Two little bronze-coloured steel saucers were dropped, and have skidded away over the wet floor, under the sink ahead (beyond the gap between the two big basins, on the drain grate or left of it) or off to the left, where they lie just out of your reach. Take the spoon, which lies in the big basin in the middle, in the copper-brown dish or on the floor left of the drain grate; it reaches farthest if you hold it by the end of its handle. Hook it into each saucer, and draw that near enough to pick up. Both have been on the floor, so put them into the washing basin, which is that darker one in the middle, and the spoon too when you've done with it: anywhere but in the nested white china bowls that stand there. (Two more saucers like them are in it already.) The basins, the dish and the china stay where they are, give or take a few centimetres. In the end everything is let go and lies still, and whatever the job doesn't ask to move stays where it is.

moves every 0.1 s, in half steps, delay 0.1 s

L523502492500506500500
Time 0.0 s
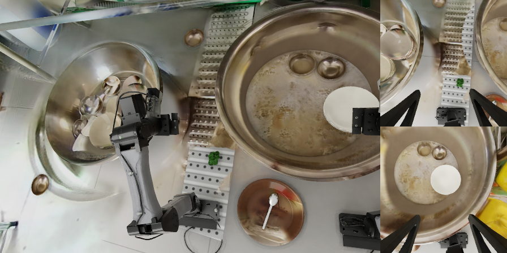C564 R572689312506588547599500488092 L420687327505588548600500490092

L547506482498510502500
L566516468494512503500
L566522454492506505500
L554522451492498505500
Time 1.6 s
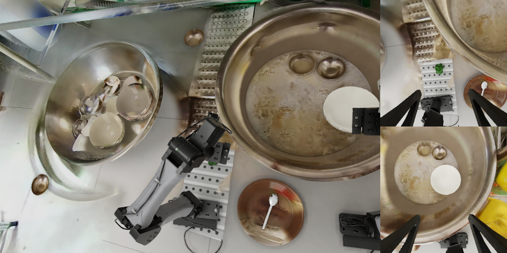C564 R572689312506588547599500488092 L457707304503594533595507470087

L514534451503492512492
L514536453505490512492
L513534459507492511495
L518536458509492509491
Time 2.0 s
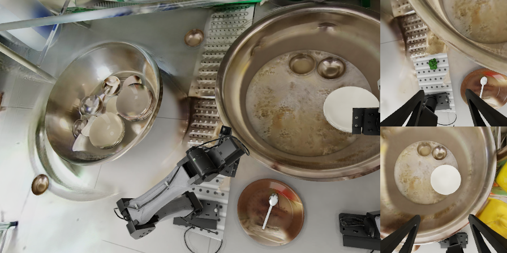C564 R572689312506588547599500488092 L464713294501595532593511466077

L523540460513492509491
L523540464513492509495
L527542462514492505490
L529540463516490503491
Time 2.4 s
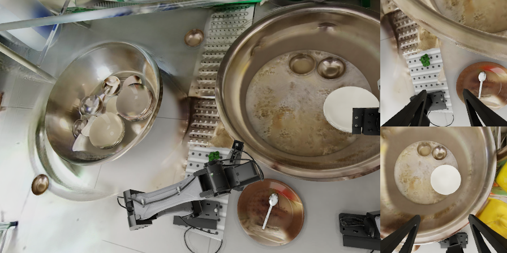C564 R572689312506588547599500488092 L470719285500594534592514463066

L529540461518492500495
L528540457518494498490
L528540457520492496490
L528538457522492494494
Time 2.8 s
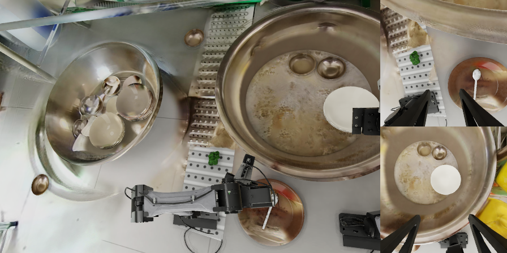C564 R572689312506588547599500488092 L477726276502592538591515461053

L528538453523494492490
L526534450525494490490
L524532450525494488494
L522528448525494486493
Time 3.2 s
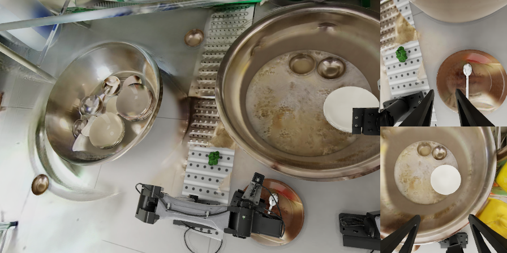C564 R572689312506588547599500488092 L483733264507590544590513458041

L518524448527496484493
L516520448527498484500
L514520449528498479500
L512520451528498478500
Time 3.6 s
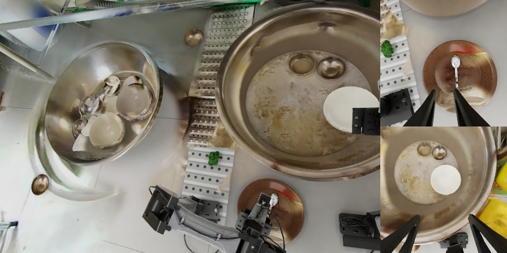C564 R572689312506588547599500488092 L487738251515585550589510456034

L512516457526498476500
L510508473522496480500
L509510493519492482500
L508512503517492485500
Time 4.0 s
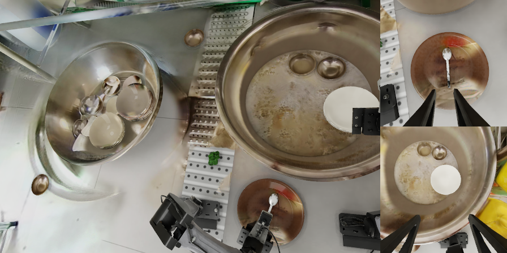C564 R572689312506588547599500488092 L489743241523580555589505454034

L507514507517494487500
L501516510517496490500
L497514514518496494500
L493514517518496496500
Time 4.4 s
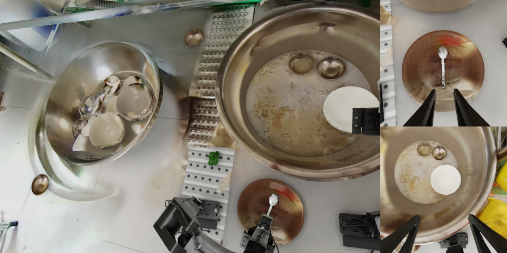C564 R572689312506588547599500488092 L491746239527578556590499457034

L493512517518498496500
L492512519520498498500
L492512519520498498500
L492506521518498500500
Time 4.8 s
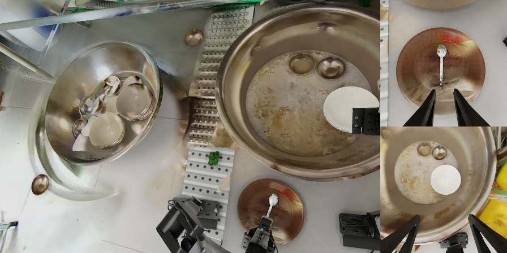C564 R572689312506588547599500488092 L492749238528577557591497458034

L490500523518500500500
L488496523518500502500
L488496525518500502500
L486496525518500502500
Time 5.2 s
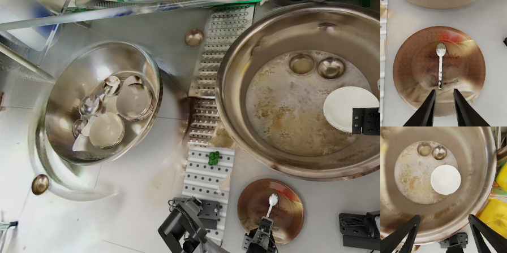C564 R572689312506588547599500488092 L492751237529576558591496459034

L486494525518502504500
L486494523516502505500
L488494519512500505500
L489496515508500505500
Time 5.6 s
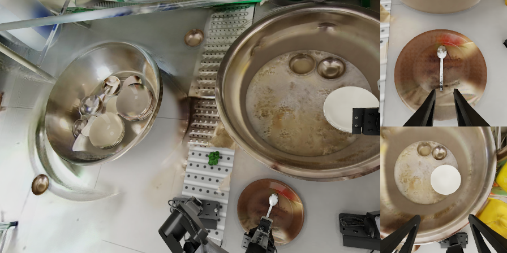C564 R572689312506588547599500488092 L492750239530574561591497458034

L491498509506500505500
L494498504
hold
hold
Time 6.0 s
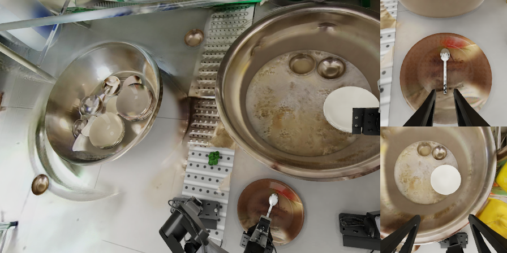C564 R572689312506588547599500488092 L490750241528572564591501458034

hold
hold
L502500496
L502500496
L502500496
L502500498
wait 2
L504508500
L504516502
L506536503
L506552503
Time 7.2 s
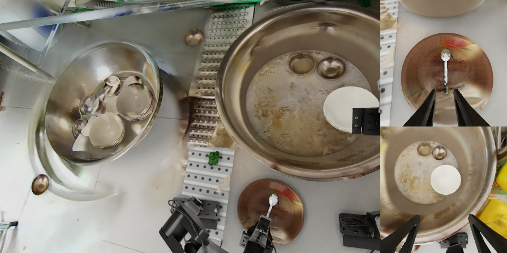C564 R572689312506588547599500488092 L490750241528572564591502458034

L506556503
L508550501
L510542499496500494500
L508536499496502496500
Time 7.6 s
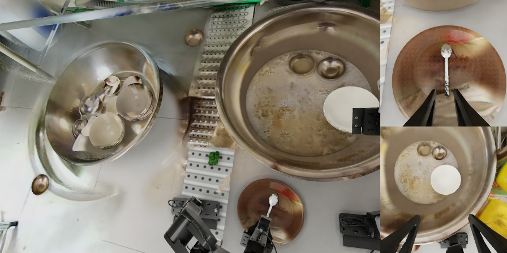C564 R572689312506588547599500488092 L490757241527571564591503458034

L506528501
L506526501
L506526501
L502528504
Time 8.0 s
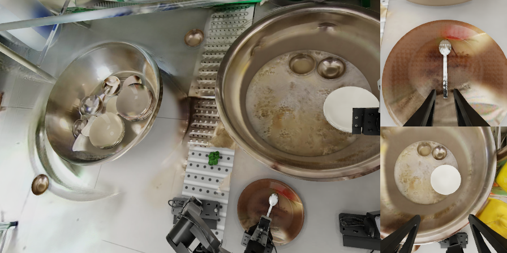C564 R572689312506588547599500488092 L490760241528572564591501458034

L502528504
L502524504
L500524504
L500524502
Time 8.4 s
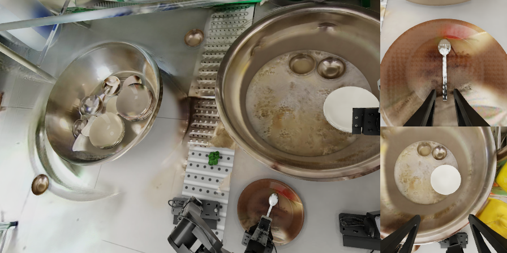C564 R572689312506588547599500488092 L491762241530571564591501458034

L498524502
L498524500
L498524500494500503500
L496522500494500504500
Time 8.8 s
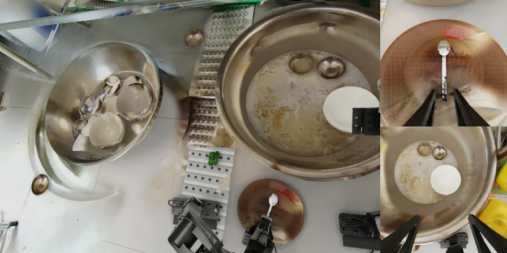C564 R572689312506588547599500488092 L491762241530570565591500457034

L496520496494500504500
L494520495494498504500
L494520495492498505500
L494520495492498505500
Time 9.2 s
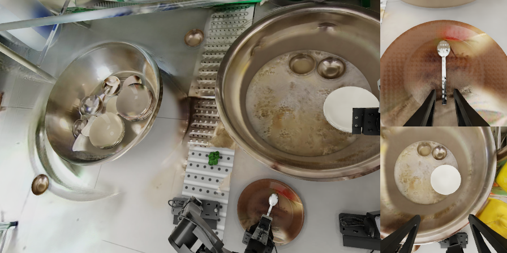C564 R572689312506588547599500488092 L492762242531569565590500457034

L493520493492498505500
L493520493492498505500
L493520493492498505500
L493514493492498505494
L493508493492498505494
L491508493492498505468
L491508493492498505471
L493508493492498505489
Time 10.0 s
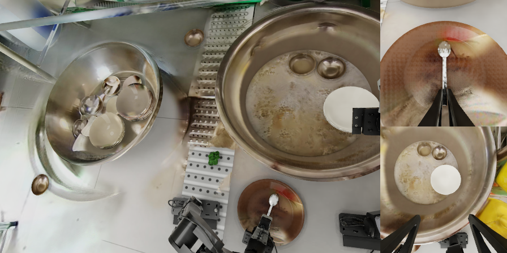C564 R572689312506588547599500488092 L492762242531569565590500457009

L493506493492498505493
L493506493492498505493
L493508493492498505493
L495490492492498503493
L495476492494498503493
L493456489494498503493
L490438483494498503493
L483436467488508505493
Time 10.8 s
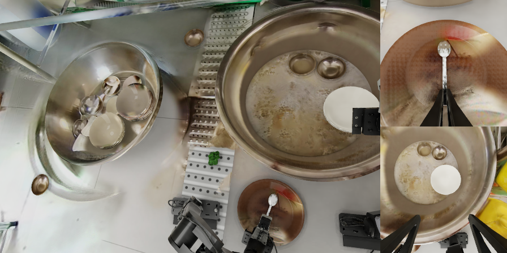C564 R572689312506588547599500488092 L491762242529571564591502458007

L476440458486518505493
L470444452485528507493
L466450457487532509493
L463456463489534513493
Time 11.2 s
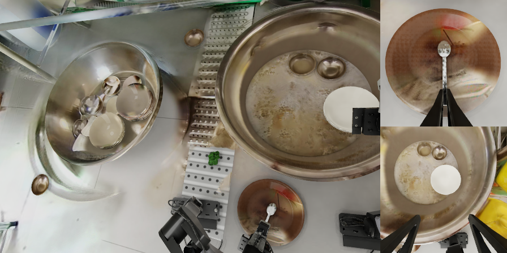C564 R572689312506588547599500488092 L487758233530579553587500451007

L461462465489534513493
L461462467489534511493
L465464471491532509493
L474466478493526507493
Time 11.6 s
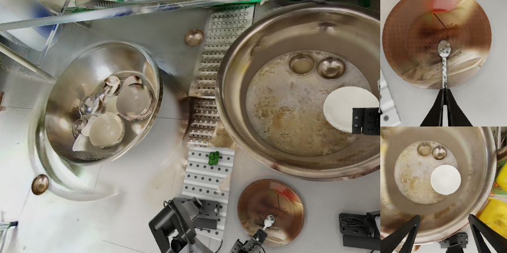C564 R572689312506588547599500488092 L481755226531586540578501437007

L483478487498518502493
L488490497502510500493
L492490501502506498493
L494490503
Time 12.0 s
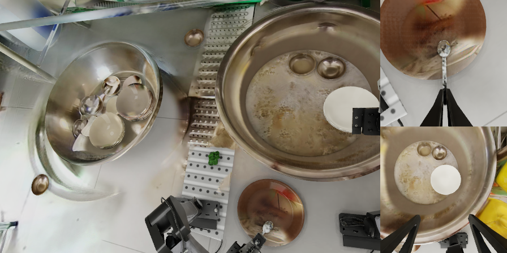C564 R572689312506588547599500488092 L479755223531588535573501431007

L496492502
L496492502502504496521
L496492502500502496521
L498490502502502496516
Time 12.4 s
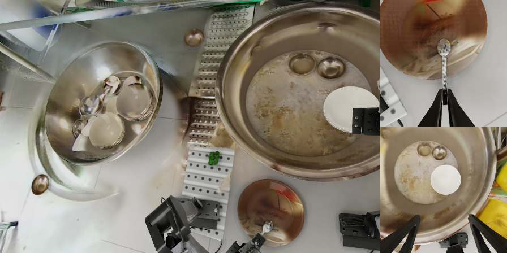C564 R572689312506588547599500488092 L478756223531589535572502431018

L506484499501502492500
L508482501501502492500
L508482501501502492500
L508486501512502481500
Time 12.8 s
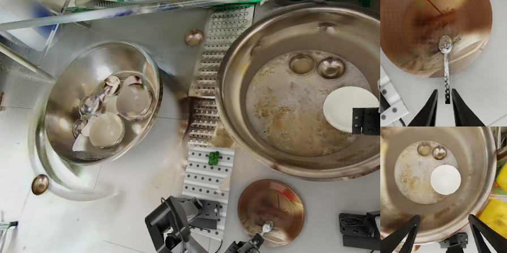C564 R572689312506588547599500488092 L477756223530589534572503430027

L506490499526502470500
L504494502524500472500
L505502510531494469500
L507502515535490465500
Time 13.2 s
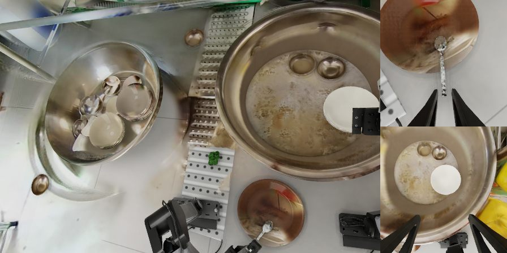C564 R572689312506588547599500488092 L476756220540584538568500427027

L508500517533492469500
L509492511522494476500
L515482511510492481500
L513482509509494487500
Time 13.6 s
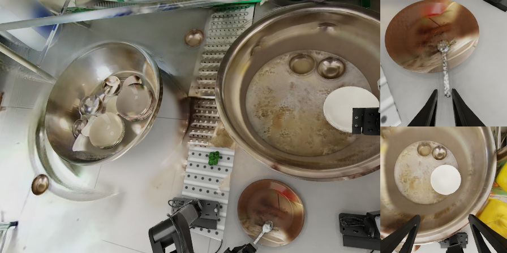C564 R572689312506588547599500488092 L475758221547574547569501428027

L511486509509496491500
L509488509509496493500
L507492509508498495500
L503496508506498499500
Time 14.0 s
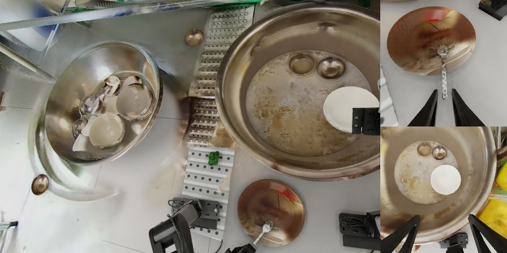C564 R572689312506588547599500488092 L477756221550572549571499429027

L501498506
hold
hold
hold
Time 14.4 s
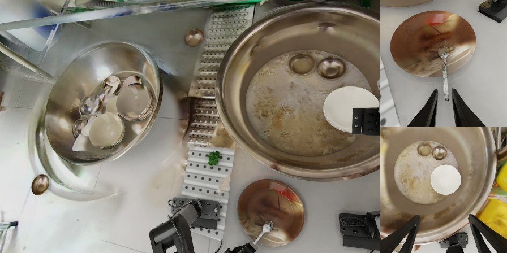C564 R572689312506588547599500488092 L477756222550570551571501429027

hold
L504502502
L506504501
L506504501500500500472
L504502498500502500472
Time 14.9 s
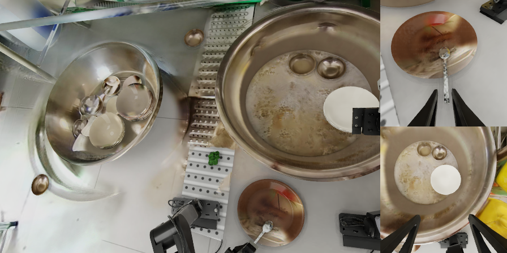C564 R572689312506588547599500488092 L477756223549570552572501431019

L504502496500504500489
L504502496498504500492
L504502496498502500492
L504502496498502500492
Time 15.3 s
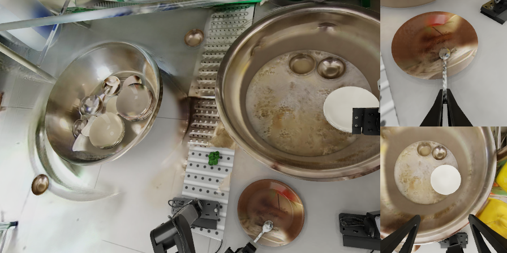C564 R572689312506588547599500488092 L477756223549570552572501431008

L502484496
L502466496
L502440496
L500416498
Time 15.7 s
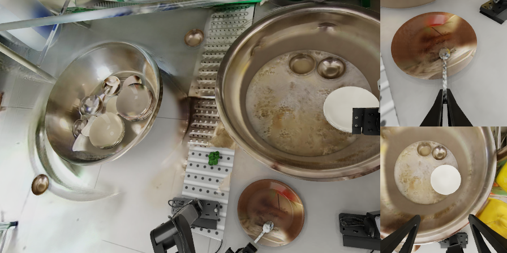C564 R572689312506588547599500488092 L478755222549570552572501430008

L498428504
L495450510
L491476517506502503492
L493482515
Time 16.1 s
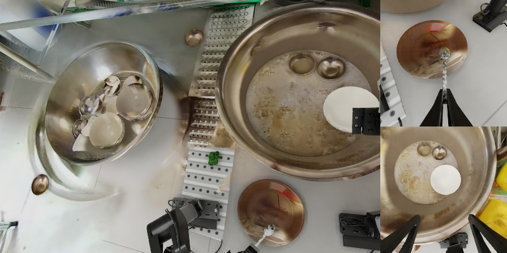C564 R572689312506588547599500488092 L479747221550571550571499430008

L495484510
L495484508
L497486506
L498490504
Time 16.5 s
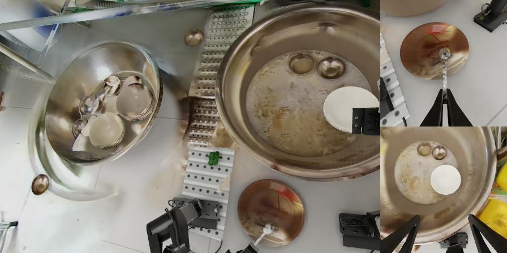C564 R572689312506588547599500488092 L478746222549570551571501430008

L498496502
hold
hold
hold
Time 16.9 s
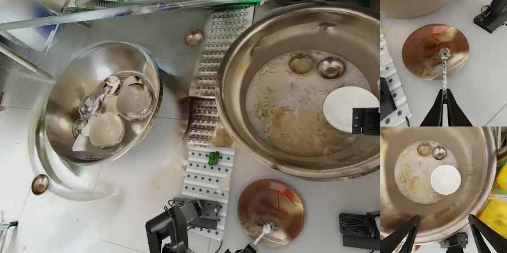C564 R572689312506588547599500488092 L478745222549570551571501430008

L504480500498498498492
L508460503496498496492
L519422516497500494492
L531392531501502494492
L539376555512506497492
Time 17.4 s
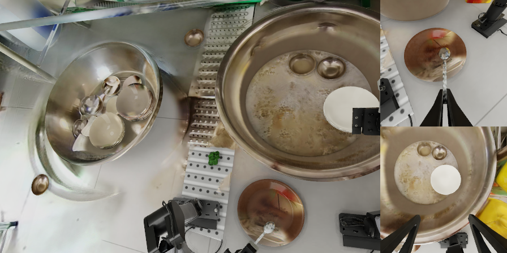C564 R572689312506588547599500488092 L479738223551571549572498430008

L540374573520510500492
L534384589528512504492
L530392598533514505492
L523400604535512509492
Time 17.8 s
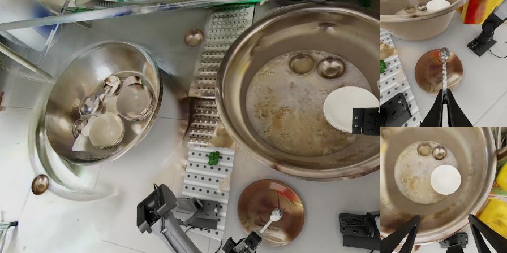C564 R572689312506588547599500488092 L486718235553567553571499430008

L521404607537508511492
L514420595533506511492
L511434583529504512492
L508446576525502512492
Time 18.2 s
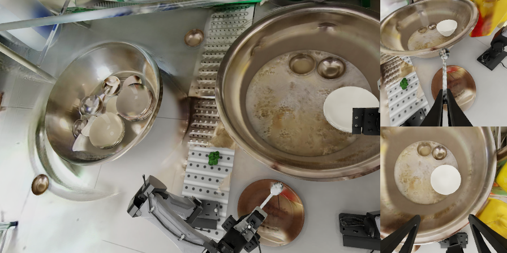C564 R572689312506588547599500488092 L488704253550560562571513431008

L510460549517502507492
L508464551513498507492
L505466558511496509492
L504460574511490509492
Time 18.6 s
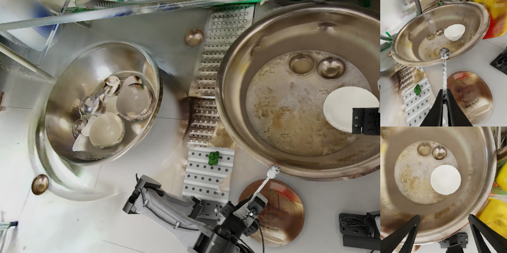C564 R572689312506588547599500488092 L487699264544557569571525434008

L506466552508494505492
L506470552506494505492
L505476558507490507492
L502476574505484508492
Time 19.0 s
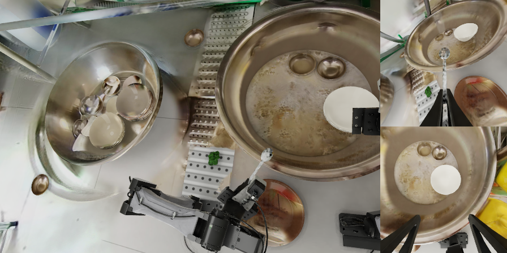C564 R572689312506588547599500488092 L485695276534556575573534441008

L503476576501484506492
L507476576498486504492
L512480567496488500492
L516486567494488499492
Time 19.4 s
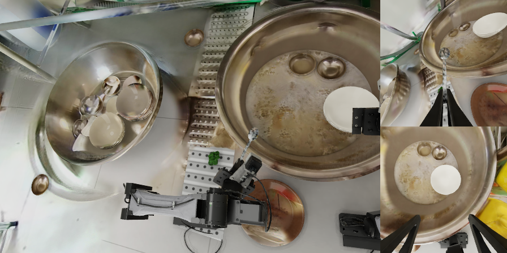C564 R572689312506588547599500488092 L479692291517556581576545453008

L520492567492490497492
L524496568492490497492
L528500570492492497492
L533504575492492497492
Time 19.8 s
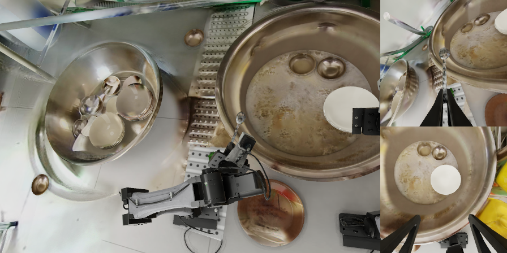C564 R572689312506588547599500488092 L474690303503557582578551462008

L533506581494492497492
L533506585496494496492
L534504587497496494492
L534502589499496494492
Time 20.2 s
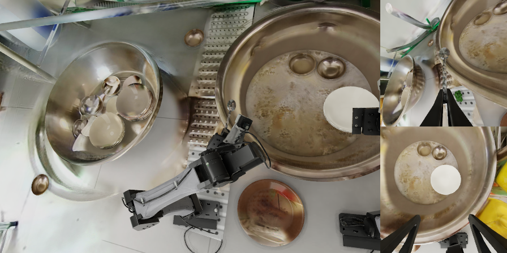C564 R572689312506588547599500488092 L470691316489558580576557469008

L532500594502498496492
L530500598504500498492
L527502600504500498492
L525502602506500499492
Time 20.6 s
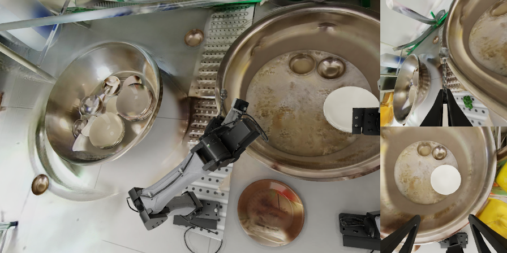C564 R572689312506588547599500488092 L465692328478558578573563474008

L523500606506502499492
L521500609508502501492
L529496584510504495492
L529498586510506495492
